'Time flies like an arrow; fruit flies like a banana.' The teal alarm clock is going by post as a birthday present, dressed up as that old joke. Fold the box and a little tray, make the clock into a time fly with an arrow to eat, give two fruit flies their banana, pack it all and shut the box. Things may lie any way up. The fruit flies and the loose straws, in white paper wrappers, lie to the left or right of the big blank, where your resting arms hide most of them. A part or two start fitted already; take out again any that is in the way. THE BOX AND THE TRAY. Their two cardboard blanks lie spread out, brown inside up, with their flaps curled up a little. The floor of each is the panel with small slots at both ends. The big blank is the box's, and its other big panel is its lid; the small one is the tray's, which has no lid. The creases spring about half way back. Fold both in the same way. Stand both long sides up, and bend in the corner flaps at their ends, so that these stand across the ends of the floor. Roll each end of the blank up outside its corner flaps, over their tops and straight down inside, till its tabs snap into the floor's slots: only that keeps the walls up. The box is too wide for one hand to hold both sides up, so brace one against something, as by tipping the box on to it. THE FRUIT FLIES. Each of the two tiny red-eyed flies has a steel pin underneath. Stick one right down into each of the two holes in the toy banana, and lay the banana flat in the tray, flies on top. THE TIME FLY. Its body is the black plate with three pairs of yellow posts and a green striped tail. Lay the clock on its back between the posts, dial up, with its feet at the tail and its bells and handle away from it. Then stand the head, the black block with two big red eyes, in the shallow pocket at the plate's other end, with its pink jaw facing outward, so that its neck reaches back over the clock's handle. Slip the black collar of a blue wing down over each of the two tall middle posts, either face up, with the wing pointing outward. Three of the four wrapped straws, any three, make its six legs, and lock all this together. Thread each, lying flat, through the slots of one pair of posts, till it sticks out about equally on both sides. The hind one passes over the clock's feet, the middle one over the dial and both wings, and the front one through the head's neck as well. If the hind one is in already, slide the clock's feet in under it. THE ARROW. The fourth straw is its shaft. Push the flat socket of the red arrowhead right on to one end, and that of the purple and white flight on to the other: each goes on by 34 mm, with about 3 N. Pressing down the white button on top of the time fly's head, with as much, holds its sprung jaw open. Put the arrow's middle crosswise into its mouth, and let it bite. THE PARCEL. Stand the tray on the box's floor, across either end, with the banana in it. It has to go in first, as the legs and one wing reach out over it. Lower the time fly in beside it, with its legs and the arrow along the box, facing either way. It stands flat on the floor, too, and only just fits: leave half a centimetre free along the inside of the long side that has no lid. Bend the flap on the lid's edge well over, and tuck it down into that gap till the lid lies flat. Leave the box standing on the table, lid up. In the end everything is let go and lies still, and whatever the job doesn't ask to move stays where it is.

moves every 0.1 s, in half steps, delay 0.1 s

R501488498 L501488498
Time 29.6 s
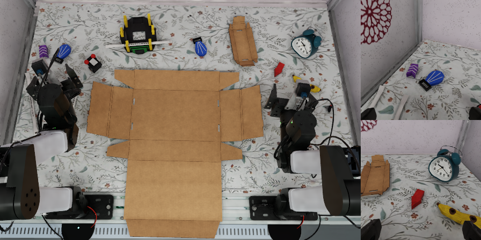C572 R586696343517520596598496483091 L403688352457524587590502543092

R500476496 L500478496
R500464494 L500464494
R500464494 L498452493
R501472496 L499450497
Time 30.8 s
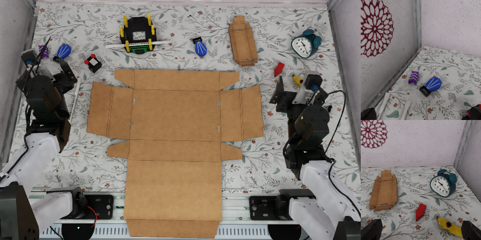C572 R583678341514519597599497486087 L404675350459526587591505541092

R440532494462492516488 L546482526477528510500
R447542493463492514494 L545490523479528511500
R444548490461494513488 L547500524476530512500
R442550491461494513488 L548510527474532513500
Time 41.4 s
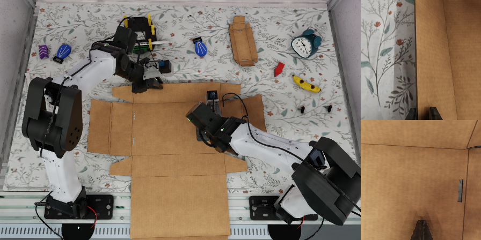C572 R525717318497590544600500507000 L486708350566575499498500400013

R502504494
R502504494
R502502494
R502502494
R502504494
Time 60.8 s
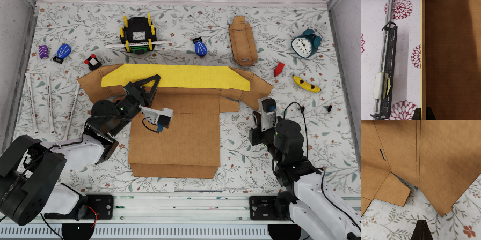C572 R559704324477551583596499528000 L486673339567499574499600502003

R495506490 L500510500
R495506490 L500512500
R495506490 L500510500
R495506490 L500510500
R495506490 L498512499
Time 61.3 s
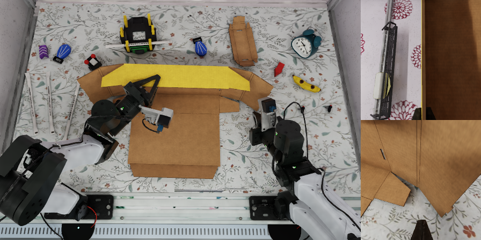C572 R559704324477551583596499528000 L486673339567499574499600502003

R497508490 L500510500
R498510493 L500510500
R498510493 L500510500
R498510493 L498510499
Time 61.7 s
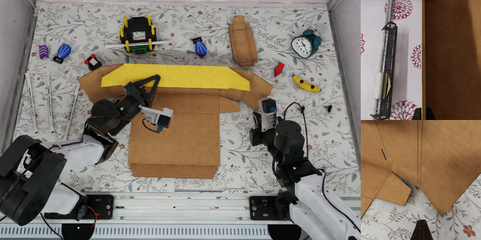C572 R559704323476551582596499529000 L486673339567499574499600502003

R500510494 L500512500
R498510493 L500510500
R498510493 L500510500
R500508494 L498510499
R500508494 L500510500
R500508496 L500512500
R500508496 L500510500
R500508496 L500510500
R500508496 L500510500
R500508496 L500510500
R500508496 L498510499
R500506496 L500510500
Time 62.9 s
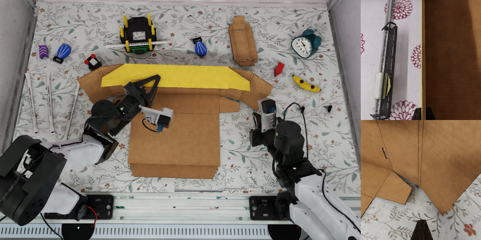C572 R559705323476552582596499529000 L486673339567499574499600502003

L500510500
L500510500
L498510499
L500510500
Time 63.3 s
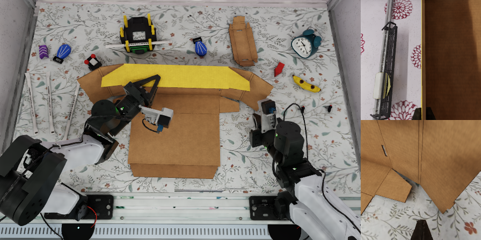C572 R559705323476552582596499529000 L486673339567499574499600502003

L500510500
L500510500
L498508499
L500508500
R495510509 L500508500
R491520514 L500508500
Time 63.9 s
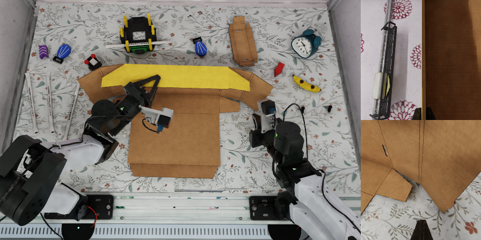C572 R559705323476552582596499529000 L486674339567500574499600501003

R490528522 L500508500
R492528527 L498508499
R492514533509504504500 L498508499
R490502539515504506500 L500508500
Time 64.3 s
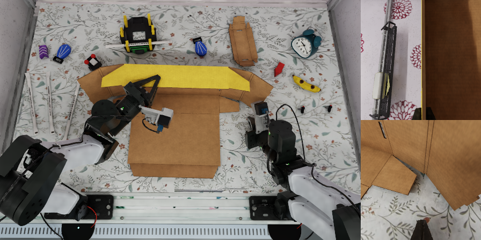C572 R556714323475558577595499532000 L486674339567500574499600501003

R488500543517506506500 L498508499
R489502541515506506500 L500508500
R482492536515506506500 L500508500
R477490528509506504500 L500508500
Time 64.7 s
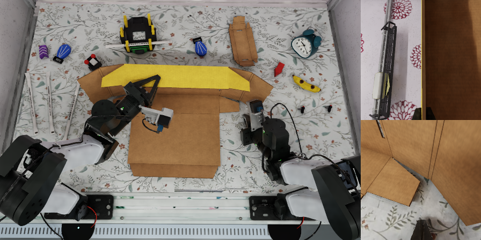C572 R554717327473555579595500532000 L486674339567500574499600501003

R473490522506506502500 L500508500
R471490521504508501500 L498508499
R474474524504510501500 L500508500
R473458526504512501500 L500508500
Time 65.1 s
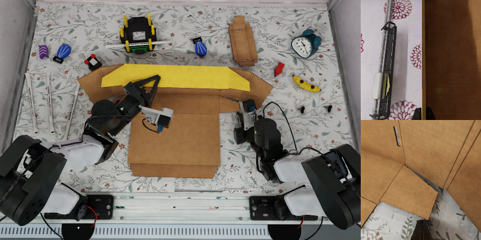C572 R548717328471553579594499534000 L486674339567500574499600501003

R471450525501512503500 L500508500
R465444525503512503500 L500508500
R464454516499512502500 L498508499
R465462508498512499500 L498508499
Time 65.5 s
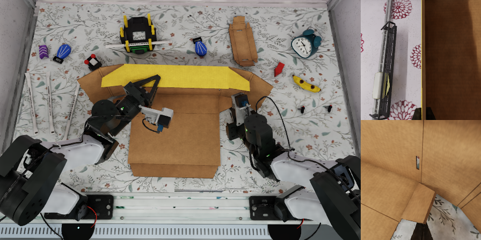C572 R541710330470552580594500535000 L486674340567500575499600501003

R496466481498512499500 L500508500
R526464461500512500500 L500508500
R534474466500512500500 L500508500
R535478475497510497500 L500508500
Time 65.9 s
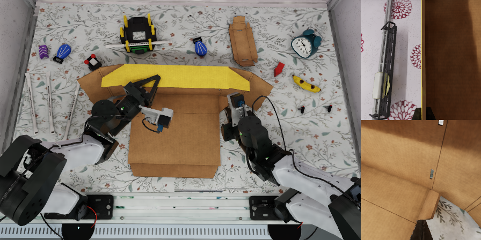C572 R537704327470550581594501534000 L486674340567500575499600501003

R532480489492508493500 L498508499
R533462491494506493500 L500508500
R529442498499504497500 L498508499
R526410504503500499500 L498508499
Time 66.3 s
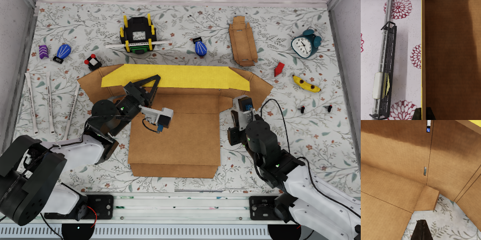C572 R541697323472550582595501532000 L486674340567500575499600501003

R528390504501496496500 L500508500
R528372504501492496500 L500508500
R527368502501490496500 L500508500
R519424494496490494500 L498508499
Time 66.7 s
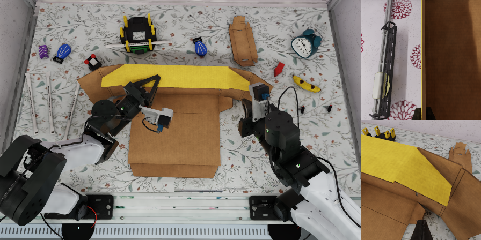C572 R545677325471543585595501532000 L486674340567500575499600501003

R508476490490492492500 L498508499
R502512488488494493500 L500508500
R502508494491498495500 L500506500
R503496499 L498508499
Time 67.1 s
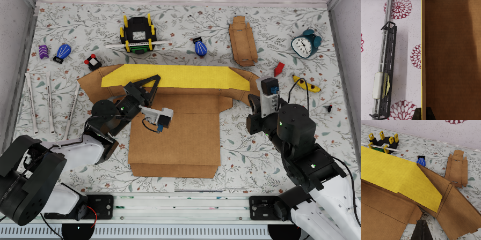C572 R547671324468545583593500535000 L486674340567500575499600501003

R503490503 L500508500
R502488505 L500508500
R502486505 L498508499
R502486505 L500508500
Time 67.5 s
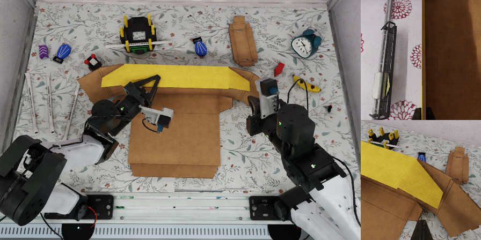C572 R547672324469547583593500536000 L486674340567500575499600501003

R502486505 L498508499
R502484505 L500508500
R502484505 L500508500
R502484507 L498508499
R504472534 L498508499
R507462560506500502500 L500508500
R504478568 L498508499
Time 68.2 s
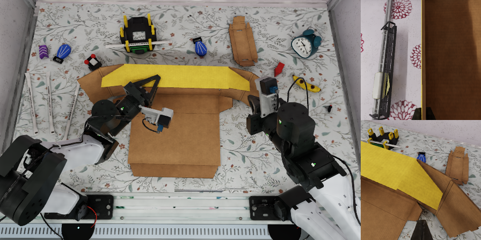C572 R548671325469548582594499535000 L486674340567500575499600501003

R494498560507496503500 L498508499
R483520534507496503500 L500508500
R482528519511498504500 L500508500
R475540510509500504500 L500508500
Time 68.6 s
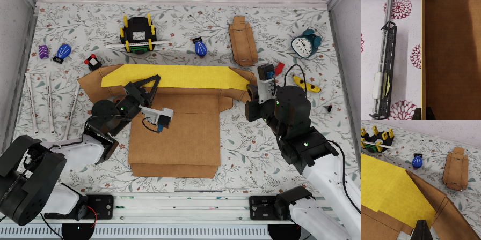C572 R547675333469549581593500536000 L486674340567500575499600501003

R467542507507500503500 L498508499
R456530509507502503500 L500506500
R453520510507506505500 L498508499
R478508490507508505500 L500508500
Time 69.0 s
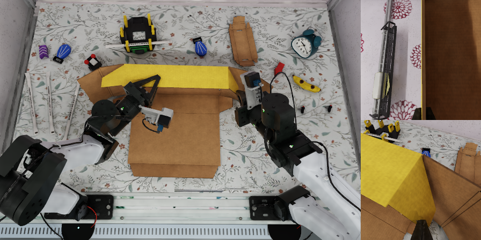C572 R541683332466550580592499540000 L486674340567500575499600501003

R509500469506510507500 L500508500
R550496459507506505500 L500508500
R571496459507500505500 L498506499
R570504467504496501500 L498508499
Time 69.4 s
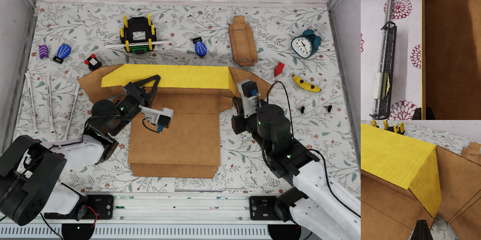C572 R541683327465545582592500539000 L486674340567500575499600501003

R563520470499486497500 L498508499
R551526472495476496500 L498508499
R552528475495472496500 L500506500
R547528473497468497500 L500506500
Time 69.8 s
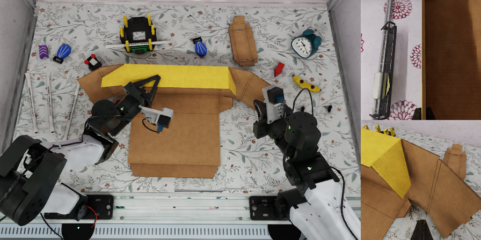C572 R554682325466542584593499538000 L486674340567500575499600501003

R531524473496460499500 L500506500
R523520479497456501500 L498506499
R516518485497454501500 L498506499
R515506493501454503500 L500506500
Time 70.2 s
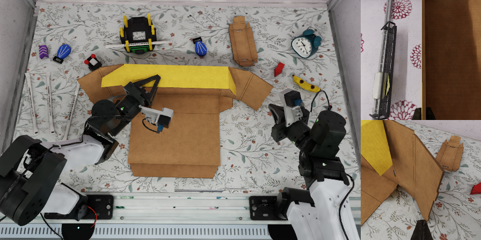C572 R566687323459546579588499547000 L486674340567500575499600501003

R508488501506456502500 L500506500
R504484506507456503500 L498506499
R501486509507458505500 L500506500
R505492508504462506500 L500506500
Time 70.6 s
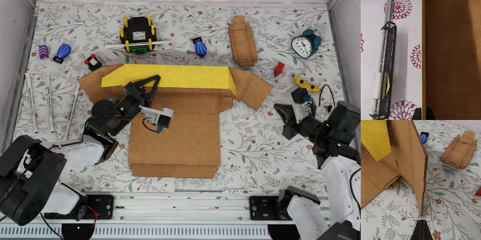C572 R571689325446547570579501561000 L486674340567500575499600501003

R499490502504472506500 L500506500
R498492499502474505500 L498506499
R496492499502476507500 L500506500
R503494503499478508500 L500506500
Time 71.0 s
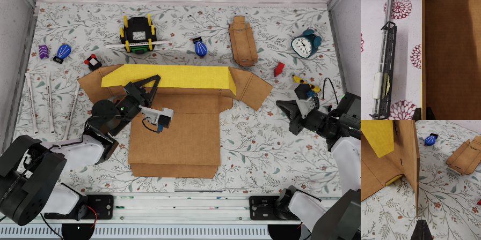C572 R573689328437547562571500571000 L486674340567500575499600501003

R503496503497480507500 L498506499
R500494500497480507500 L500506500
R500494500496480509500 L500506500
R499494497496484509500 L498506499
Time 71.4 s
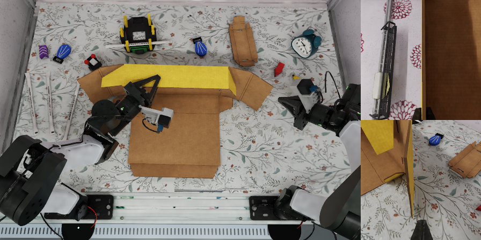C572 R574690330432548556564500577000 L486674340567500575499600501003

R497494492496490511500 L498506499
R493492489496494511500 L500506500
R493492489496496511500 L500506500
R495490492496498511500 L500506500
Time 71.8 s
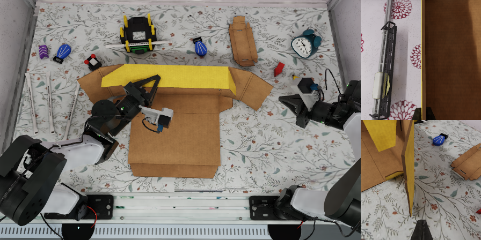C572 R575690331430548553559499580000 L486674340567500575499600501003

R496490494496500511500 L500506500
R496490494496500511500 L500506500
R498490495496500511500 L498506499
R498490495496500511500 L498506499
R498490495496500511500 L500506500
R496490494496500511500 L500506500
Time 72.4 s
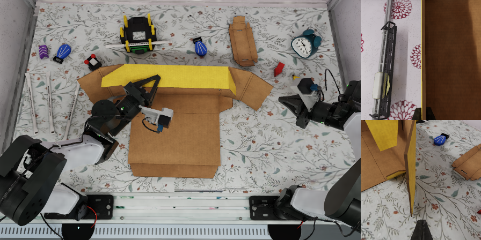C572 R575690330429548552559499581000 L486674340567500575499600501003

R495490496496500511500 L500506500
R497492497496500509500 L500506500
R497494497497500507500 L498506499
R497494497497500507500 L500506500
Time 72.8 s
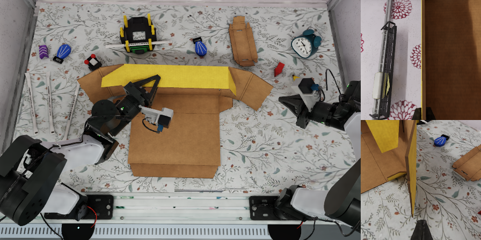C572 R575690330429547552559500581000 L486674340567500575499600501003

R497494497497500507500 L500506500
R497494497497500507500 L500506500
R497496497497500507500 L500506500
R497496497497500507500 L500506500
R499496497497500507500 L500506500
R499496497498500506500 L500504500
hold
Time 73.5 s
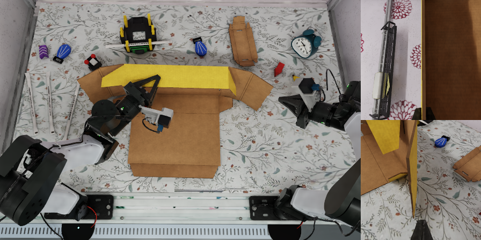C572 R574689330428546552559501581000 L486674340567500575499600501003

R498496499
hold
hold
hold
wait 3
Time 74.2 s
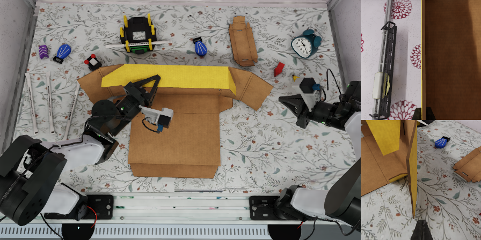C572 R574689330428546552559501581000 L486674340567500575499600501003

hold
hold
hold
hold
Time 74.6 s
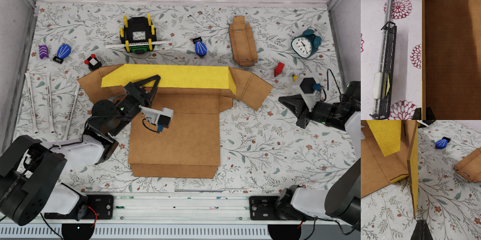C572 R574689330427545551559503581000 L486674340567500575499600501003

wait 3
R496502528497498501500
R491504558497496501500
R490504571
R474504576500494500500
R467502577
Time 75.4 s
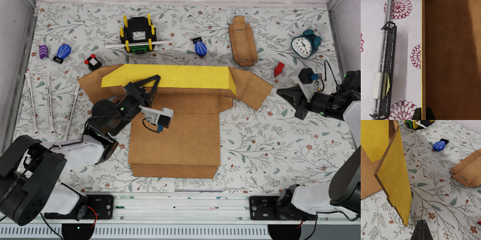C572 R573690337425545549557506582000 L486674340567500575499600501003

R470502563
R458502533
R447502504501504496500
R446504467502502494500
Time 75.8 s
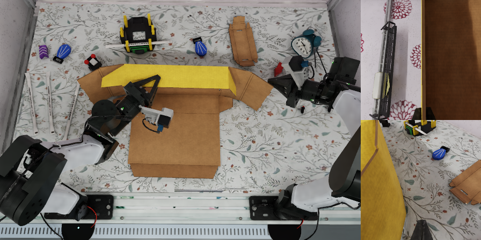C572 R567690345422543546554507584000 L486674340567500575499600501003

R454498440503498493500
R478494455505502491500
R482496463505496491514
R476506461502488494510
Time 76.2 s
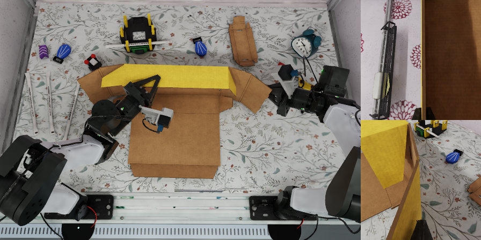C572 R559688337421542545552506585001 L486674339567500575499600501003

R472512466500484496521
R471512470500482496512
R471508476501482496521
R472504483503482499514
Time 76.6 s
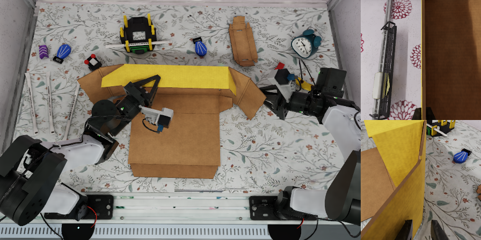C572 R557689334420544541548506588026 L486674339567500575499600501003

R470502489503482499522
R469500491503482499515
R447498482502482501511
R427498472502482501500
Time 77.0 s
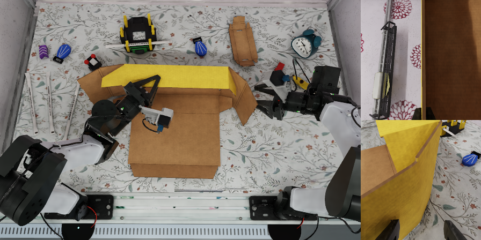C572 R554689333417544535541505591052 L486674339567500575499600501003

R422498475501488503500
R432498481502498501500
R447496493503506499500
R452496503503510497500
